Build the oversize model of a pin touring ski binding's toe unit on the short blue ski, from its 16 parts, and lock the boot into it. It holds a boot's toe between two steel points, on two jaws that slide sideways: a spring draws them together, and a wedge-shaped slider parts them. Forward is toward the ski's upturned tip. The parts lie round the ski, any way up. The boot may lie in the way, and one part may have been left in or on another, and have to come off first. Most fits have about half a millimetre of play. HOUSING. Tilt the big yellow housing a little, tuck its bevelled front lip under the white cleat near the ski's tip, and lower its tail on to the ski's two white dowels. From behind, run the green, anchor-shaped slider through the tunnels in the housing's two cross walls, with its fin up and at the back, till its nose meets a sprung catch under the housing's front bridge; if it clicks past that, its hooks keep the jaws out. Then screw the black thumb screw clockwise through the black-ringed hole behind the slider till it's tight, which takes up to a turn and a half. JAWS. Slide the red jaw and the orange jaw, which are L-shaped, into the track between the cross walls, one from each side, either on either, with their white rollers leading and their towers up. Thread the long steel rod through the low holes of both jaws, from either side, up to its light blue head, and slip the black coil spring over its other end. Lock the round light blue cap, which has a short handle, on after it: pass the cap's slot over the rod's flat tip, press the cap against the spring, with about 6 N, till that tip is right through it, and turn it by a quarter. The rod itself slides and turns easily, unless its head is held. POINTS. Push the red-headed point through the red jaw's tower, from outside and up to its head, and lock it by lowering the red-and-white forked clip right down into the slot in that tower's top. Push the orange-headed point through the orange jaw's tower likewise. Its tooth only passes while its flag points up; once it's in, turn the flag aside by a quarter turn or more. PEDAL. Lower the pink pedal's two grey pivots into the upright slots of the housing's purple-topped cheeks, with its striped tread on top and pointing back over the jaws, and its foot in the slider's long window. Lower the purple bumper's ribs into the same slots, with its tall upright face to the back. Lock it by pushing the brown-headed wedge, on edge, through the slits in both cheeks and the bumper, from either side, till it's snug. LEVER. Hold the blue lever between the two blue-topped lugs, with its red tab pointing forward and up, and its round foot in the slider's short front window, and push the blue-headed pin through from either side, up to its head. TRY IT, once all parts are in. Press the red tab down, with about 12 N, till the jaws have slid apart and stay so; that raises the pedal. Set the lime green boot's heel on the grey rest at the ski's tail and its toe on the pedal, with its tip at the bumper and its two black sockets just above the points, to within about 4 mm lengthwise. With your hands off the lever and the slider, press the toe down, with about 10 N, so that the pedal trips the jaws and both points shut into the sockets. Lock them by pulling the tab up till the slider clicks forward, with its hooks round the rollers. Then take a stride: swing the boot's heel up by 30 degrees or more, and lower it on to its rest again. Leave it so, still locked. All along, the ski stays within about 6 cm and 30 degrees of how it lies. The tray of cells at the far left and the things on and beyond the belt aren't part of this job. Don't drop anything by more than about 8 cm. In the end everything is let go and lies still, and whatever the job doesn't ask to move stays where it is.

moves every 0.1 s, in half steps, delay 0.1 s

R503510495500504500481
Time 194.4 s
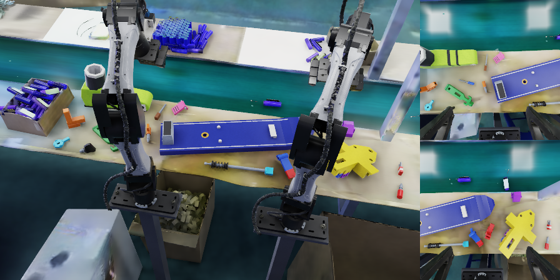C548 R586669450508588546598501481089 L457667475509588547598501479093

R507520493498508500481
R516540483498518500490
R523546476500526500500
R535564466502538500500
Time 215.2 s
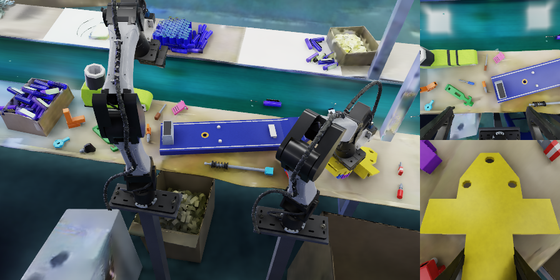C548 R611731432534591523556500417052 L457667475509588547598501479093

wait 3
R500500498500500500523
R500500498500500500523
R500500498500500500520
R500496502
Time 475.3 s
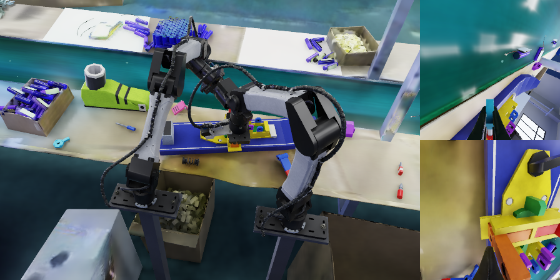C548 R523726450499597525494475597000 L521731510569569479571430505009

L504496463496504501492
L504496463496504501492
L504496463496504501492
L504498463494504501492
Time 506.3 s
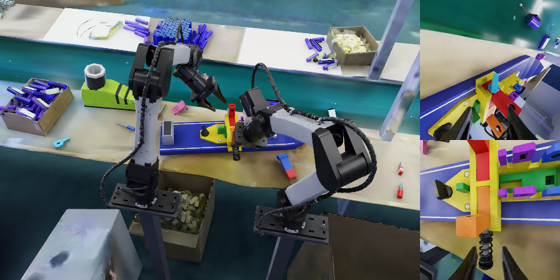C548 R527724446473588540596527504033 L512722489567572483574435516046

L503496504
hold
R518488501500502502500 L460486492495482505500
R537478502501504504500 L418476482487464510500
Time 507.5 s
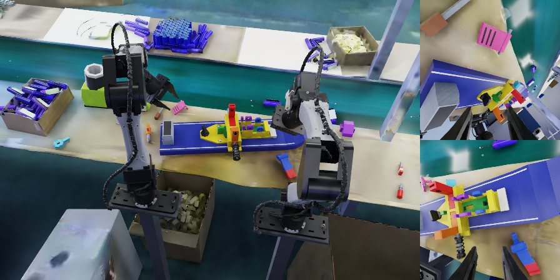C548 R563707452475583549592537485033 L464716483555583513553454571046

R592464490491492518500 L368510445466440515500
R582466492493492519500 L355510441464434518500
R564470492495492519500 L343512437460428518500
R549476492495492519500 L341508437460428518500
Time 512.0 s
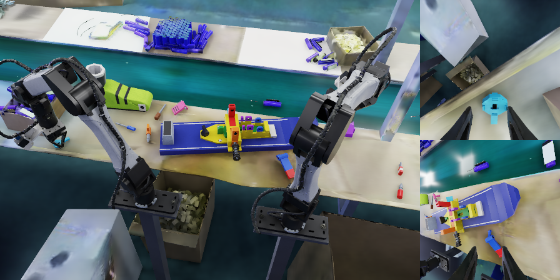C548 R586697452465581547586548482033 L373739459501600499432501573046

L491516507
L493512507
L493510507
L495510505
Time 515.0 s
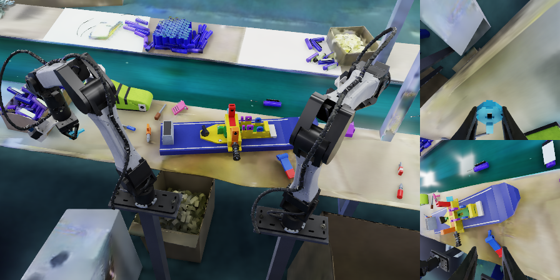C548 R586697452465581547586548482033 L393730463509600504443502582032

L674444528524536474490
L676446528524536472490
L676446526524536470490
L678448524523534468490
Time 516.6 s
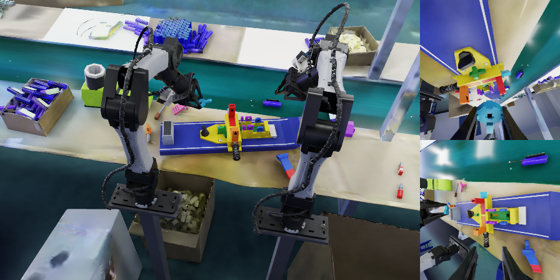C548 R551689468444576532581559502033 L502706476561579508516478596032

R398468548497490523500 L617448537518518471490
R415488539499494518500 L604448533516516473490
R438500530500498514500 L583452526514514476490
R455504525503500510500 L566456522511512478490
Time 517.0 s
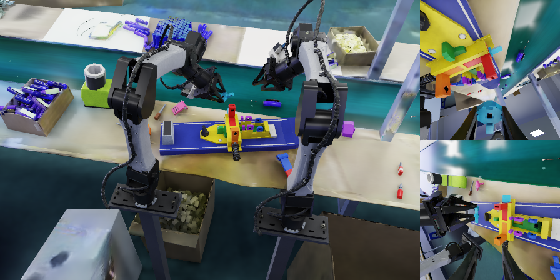C548 R536688474436573526576565505033 L518703480568573506523471593032

R472502516503500508500 L543464518509508480490
R481500511501500506500 L528468514508504485490
R485494508503500506500 L520470509506504487490
R487494506 L517472507506504487490
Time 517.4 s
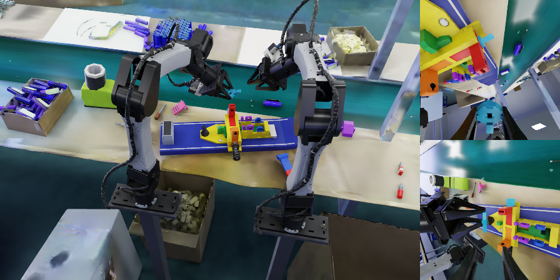C548 R535689476436572527575566504033 L520702481569572506524470592033

R486494504 L517472507506504487490
R486494500 L517472507506504487490
R488494500 L515476506506504489490
R492496499 L511482504505502491490
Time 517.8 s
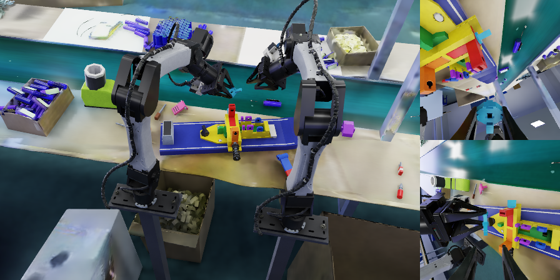C548 R534689476435571528575566505033 L522700481572569507523467592033

R496496499 L507488503
L502494500
hold
hold
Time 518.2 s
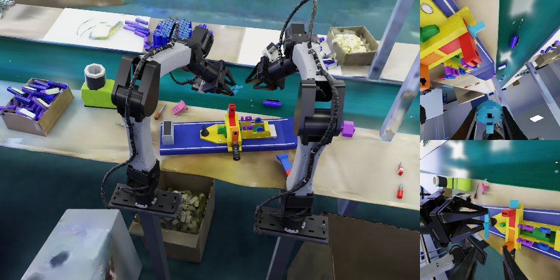C548 R534688476434570527574567505033 L523699482573568507523466591033

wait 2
R491502507500498500500
R480508513502494500500
R472516518
R473524522
R479528521
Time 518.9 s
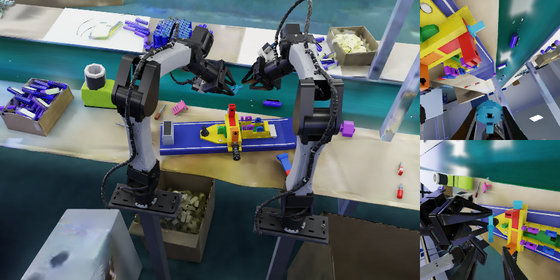C548 R529690477433570526573568509033 L523699482573568507523466591033

R483530519
R487528518
R491524520
R496520517
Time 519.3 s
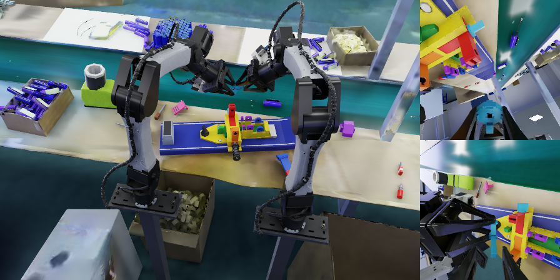C548 R526692478432569525572568509033 L523698482574567507523465591033

R500518516
R504516512
R506516511
R507516509497504496500
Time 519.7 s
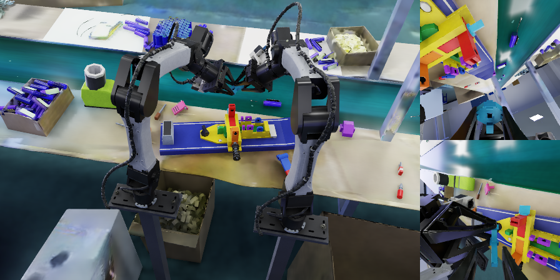C548 R525693479432568526572569509033 L523698482574567507523465591033

R507514509497504496500
R507514507497504494500
R507514507497502494500
R507512507
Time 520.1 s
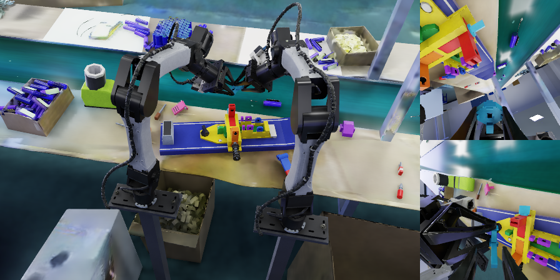C548 R525694479432569526572569508033 L523698482574567507523466591033

R505508505
R505500503
R502496502
R502494502
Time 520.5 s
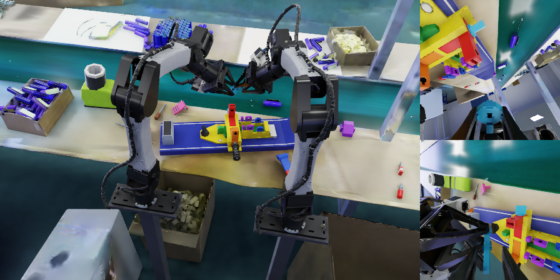C548 R526696480434570525574567507033 L522698482573568507523466591033

R500494502
R500494500
R500494500
R500496500
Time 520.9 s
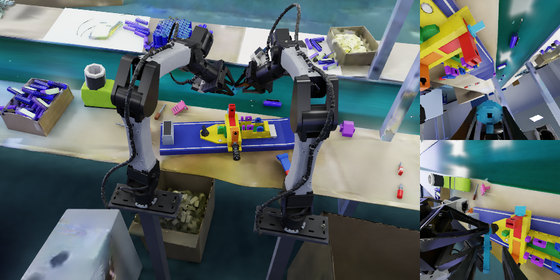C548 R526695480434570526574567507033 L522698482573568507523466591033

R500496500
hold
hold
hold
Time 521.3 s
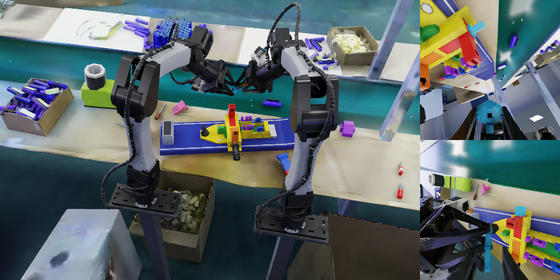C548 R526695480434570526574567507033 L522698482573568507523466591033

R500498500500500502467
R500498500500500502467
R500500500500500502488
R502500500500502500494
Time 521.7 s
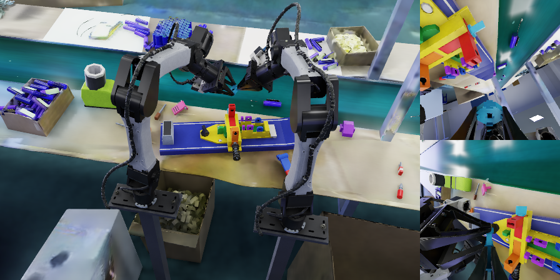C548 R525695480433570525574567507006 L522699482573568507523466591033

R502500500500502500494
R502500500500502500494
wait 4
L500500500500500500514
L500498498500500500513
L500498498500500500512
hold
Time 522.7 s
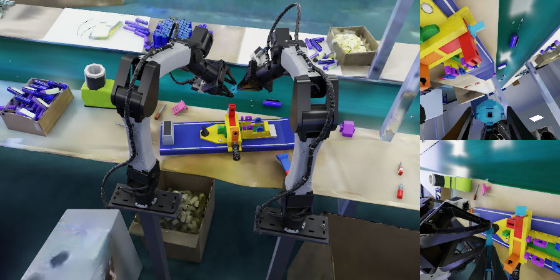C548 R526695480434570526574567507006 L522699482573568507523466591045

hold
hold
hold
hold
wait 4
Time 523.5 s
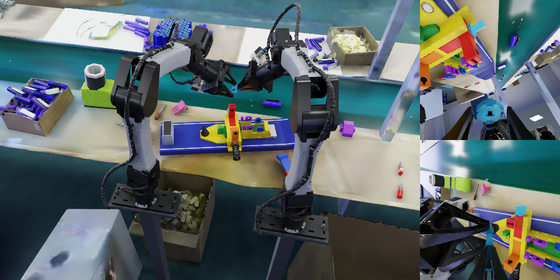C548 R526695480434570526574567507006 L522698481573568507523466591045

hold
R513502494502502498494
R528502486501504496494
R551502476501508494494
R567502474503510491494
R589506458502512488494
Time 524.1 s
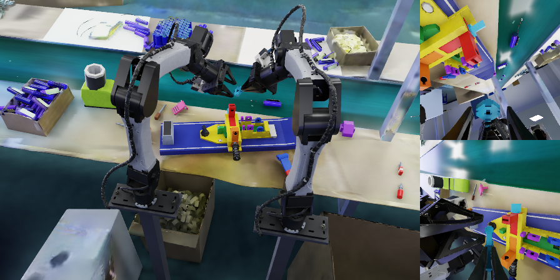C548 R532695478436571530575566504006 L522698481573568507523466591045

R605510448500514484494
R626514434499516482494 L488488500
R637516429499518480494 L475476498
R638518424497518478494 L466484505510518502500
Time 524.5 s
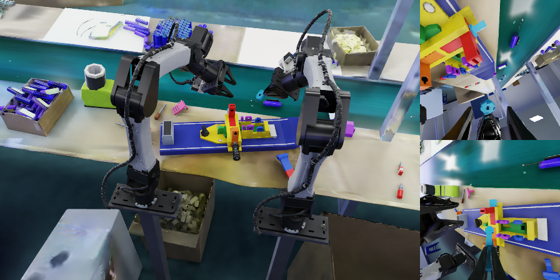C548 R552694470446574540579561495006 L522698480573568506523467592045

R632520423497514478494 L462492516521538505500
R614518428495510483494 L476526528535568507500
R601520432496508484494 L491570532540590512500
R578518442494504487494 L500598524539598514500
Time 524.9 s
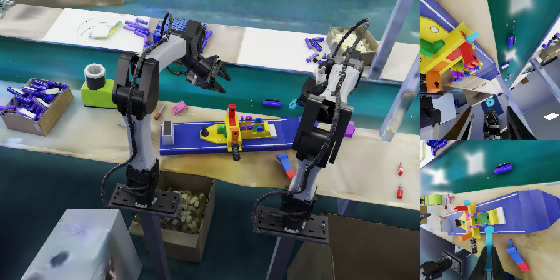C548 R575695460460578548584553485006 L517699485570571500544457579045

R565516450494502489494 L499596520541598514500
R545512461495498493494 L497576519542594510500
R532510469495498495494 L495566523544590509500
R515508479 L495566519540582510500
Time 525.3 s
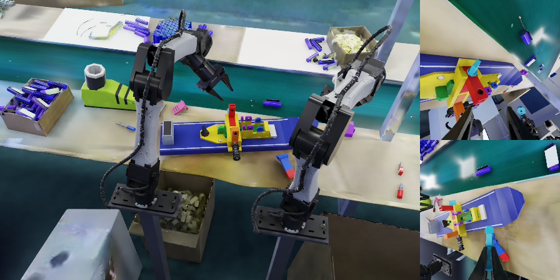C548 R585697454466580549586548481006 L518713491560578484577448538045

R504506487496496501494 L494572515534576511500
R497506490496496503494 L499566504524558509500
R497506492496496503494 L506558499515544508500
R495506493494496503494 L506540497509528505500
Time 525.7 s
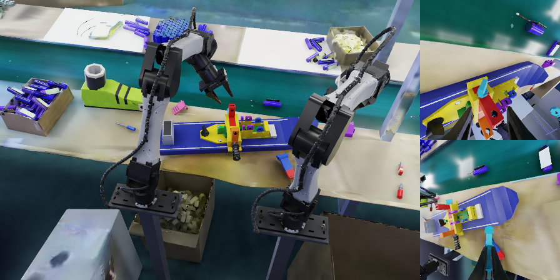C548 R586697453467581549587547482006 L518720492553582479585449512045

R495504493495498505494 L502528500505516503500
R497504494497498505494 L501520504502510502500
R500504498 L499518504500506502500
L499518504
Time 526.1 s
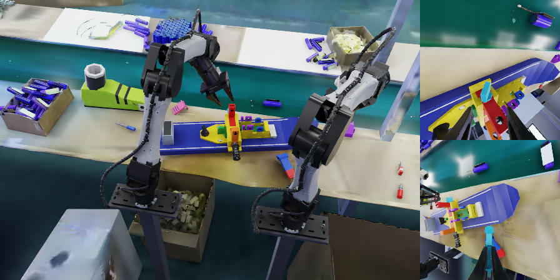C548 R586697452466581548586547482006 L518722492551583479586449506045

L501518504
L501516504
R499498504 L501510504
R498496502
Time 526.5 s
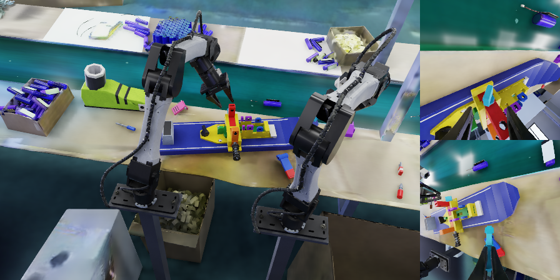C548 R586698452465581547586548482006 L518724492550584477586450505045

R498496502
R498496502
R498496502
R498496502
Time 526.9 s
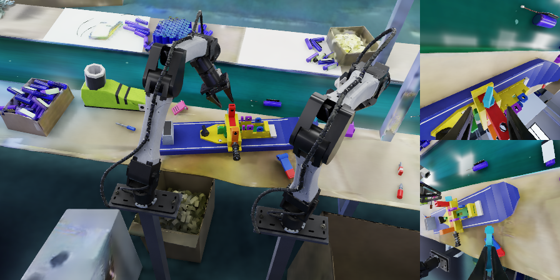C548 R586698452465581547586548482006 L518724492550584477586450504045

R500496502
R500496502
hold
hold
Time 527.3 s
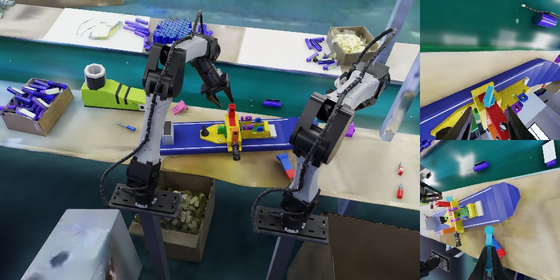C548 R586697452465581547586548482006 L518724492550584477586450504045

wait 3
L502506498499500494494
L503510495500500488494
L505516493499500482500
L509516493501500478500
L516510498505500479500
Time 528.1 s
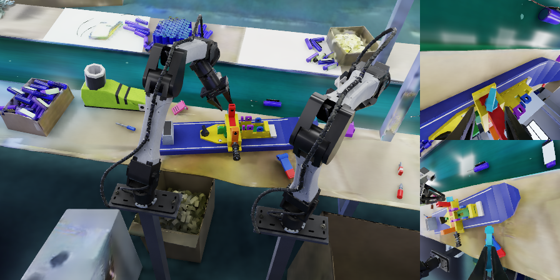C548 R586697452465581547586548482006 L518728490552581474585447506039

L523506503507500483500
L527502502508500487500
L526504500506500489500
L524504496505500491500
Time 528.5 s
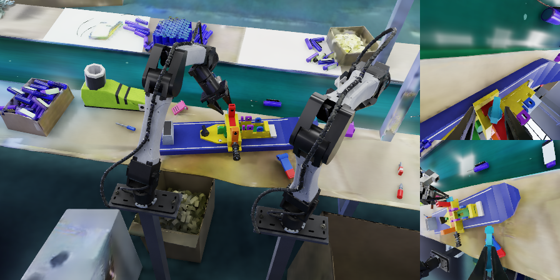C548 R586697452465581547586548482006 L520731491556580476583444505039

L521504495503500491500
L517500495501498494500
L514500496501498494500
L511498494499498494500
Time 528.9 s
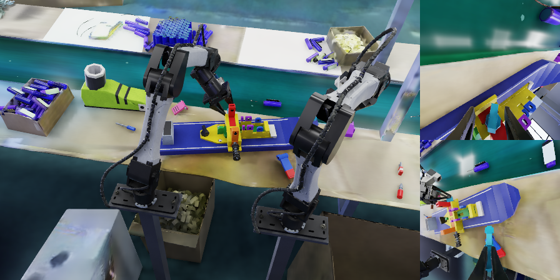C548 R586697452465581547586548482006 L522732491556579477582443504039

L509498493499498494500
L509496493
L509496493
L509494495
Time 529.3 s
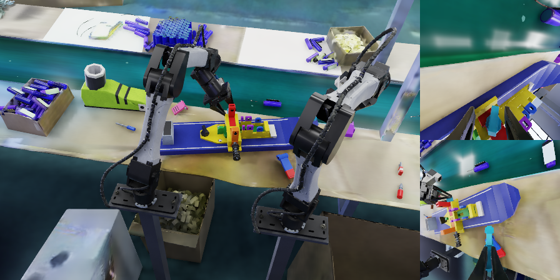C548 R586697452465581547586548482006 L522732491557579477582443504039

L509494495
L507492495
L505492493
L503490493
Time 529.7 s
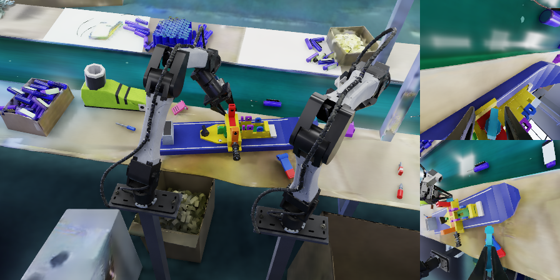C548 R586697452465581547586548482006 L522733491558578478581441504039

L503490493
L501490494
L501490494
L499494494
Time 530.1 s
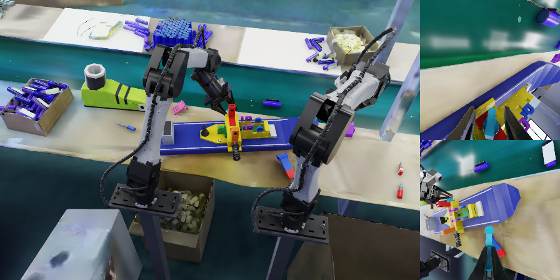C548 R586697452465581547586548482006 L523732490559578478580440504039

L497498494
L496502499
L495504505
L495504507
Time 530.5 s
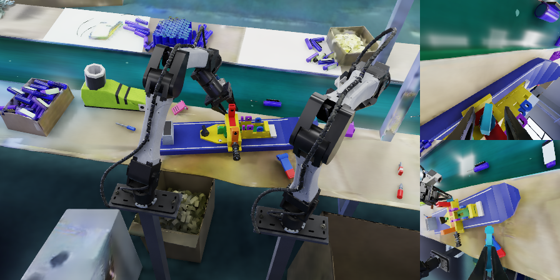C548 R586697452465581547586548482006 L523731489559577477580440505039

L495504507
L497504505
L497504505
L499504504
L499504504
L499504504
L499504504
L499504504
L498504502502500502461
L498502502502500502461
L500502502500500500484
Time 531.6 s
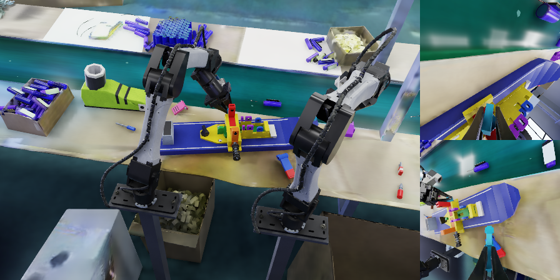C548 R586697452465581547586548482006 L523732489558578477581442505009

L502500502500500498492
L502500502500500498492
L504498501500500498492
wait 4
R508510487 L502500502499500508492
R516520473 L500500502499500518492
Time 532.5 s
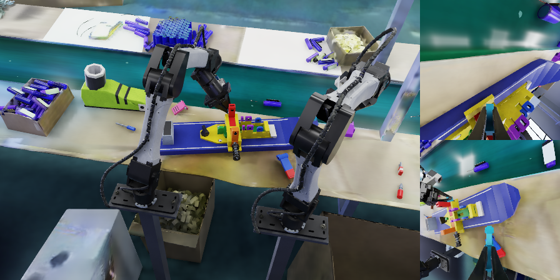C548 R586697452465581548586548482006 L523732489558578477581442505009

R495538456494476487494 L498502502498500529492
R465554443488450475494 L498502500497500533492
R416560442483418458494 L496502499497500535492
R388560442479398444494 L495504497495498535492
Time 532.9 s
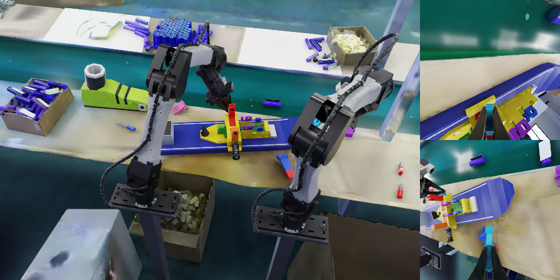C548 R584702447466584541592540495006 L523732490545586477589454504009

R382556443477392439494 L495504495495498535492
R398556443476398437494 L495502497495498535492
R419556444475410439494 L496502488494500527492
R431556446475418441494 L495500481493500517492
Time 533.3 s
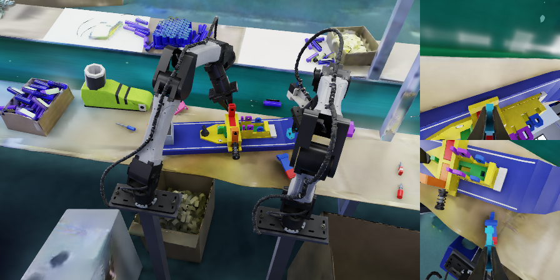C548 R562708441475595517587515548006 L522732490531592476595470505009

R440552450477424441494 L496500474489500510492
R444550454479426442494 L497500468487500508492
R447550457481430442494 L495498468487500508492
R452550461481434442494 L495498470487500506492
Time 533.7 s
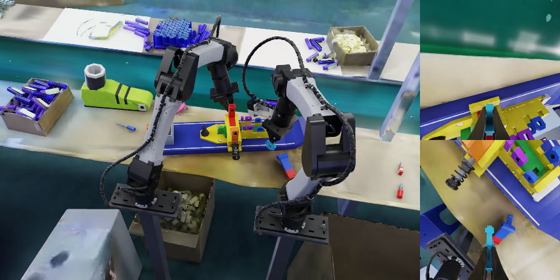C548 R545714436497600503554499584006 L522732490528593476596472505009

R456548462481436442494 L496498472487500506492
R458544464483438444494 L496498474487500506492
R455536472487436443494 L496498474489500506492
R451528481490434445494 L496498474489500506492
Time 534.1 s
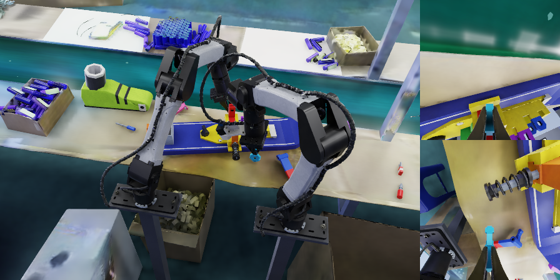C548 R534721430517598498523498597006 L522732489528593476596472505009

R453522497493446455494 L496498474488500504492
R482512503497468466494 L496498476488500504492
R510504502498484476494 L497498478488500502492
R526498498499492480494 L497498478490500502492
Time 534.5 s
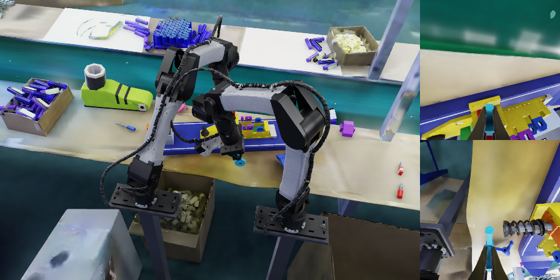C548 R525724430530595501503498600006 L522732489527593475596473505009

R526498496497492482494 L497498478490500502492
R523498494498494484494 L497498478490500502492
R523500494498494484494 L497498480490500502492
R519500495496494486494 L497498480490500502492
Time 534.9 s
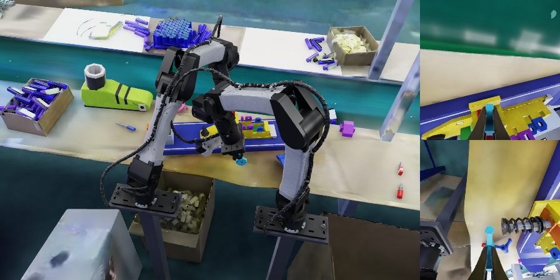C548 R527723431533594502502498600006 L522732489527593475596473505009

R514502496497496490494 L497498480490500502492
R507502495497498494494 L497498480490500502492
R504500497 L497498480490500502492
L497498480490500502492
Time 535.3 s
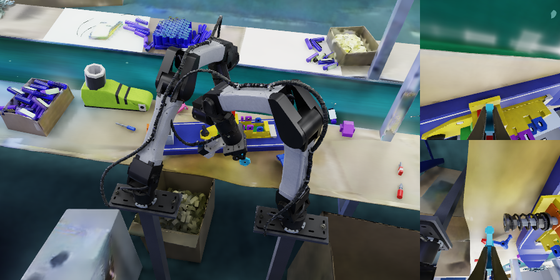C548 R528723430537593501500499600006 L522732489527593475596473505009

L497498480490500502492
L497498480490500502492
L495498481490500502492
L497498480491500493492
L497498480491500483492
R490504502500498500494 L497498480492500485492
R482508503498496498494 L499498480492500487492
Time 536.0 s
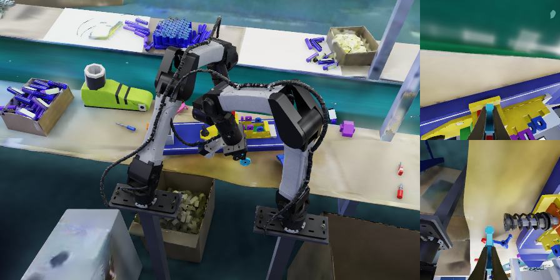C548 R528723430537593501500499600006 L522732489531592475595469506009

R483508505 L497498480493502493492
R481506507500496500494 L497498480493502495492
R481504509 L497498480493502495492
R479504509500496502494 L497498480493502495492
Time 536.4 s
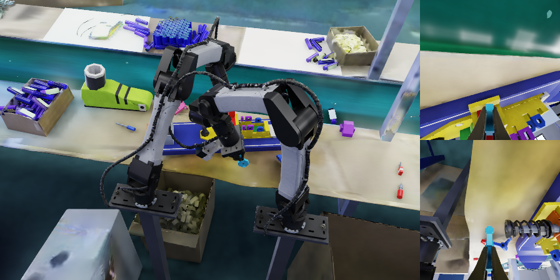C548 R526724430539592501497501600006 L522732489532591475595468506009

R477506512 L497498480493502495492
R477506512500496500494 L497498480493502497492
R479504509 L497498480493502497492
R483502509 L497498480493502497492
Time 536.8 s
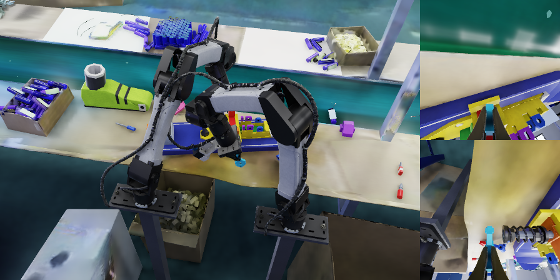C548 R524725431540592501495501600006 L522732489532591475595468506009

R489502508 L497498480493502497492
R491500507 L497498480493502497492
R493500507 L497498480493502497492
R493500507 L497498480493502497492
R493500505 L497498480493502497492
R495500505 L497498480493502497492
